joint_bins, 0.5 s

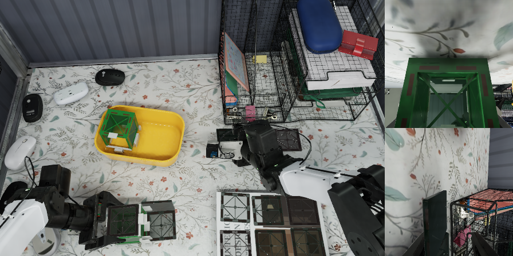R joints 25 103 46 20 4 -73, 418 -119 53, 75 28 -61, 64 -3 77, 51. L joints 2 78 37 -51 44 -87, 186 188 61, 0 -72 -69, 100 1 -1, 77. Camera -5 11 864, 49 -1 -87, -5 -100 -1

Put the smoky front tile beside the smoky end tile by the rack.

128 128 128 129 128 128 194 128 128 128 128 128 128 101
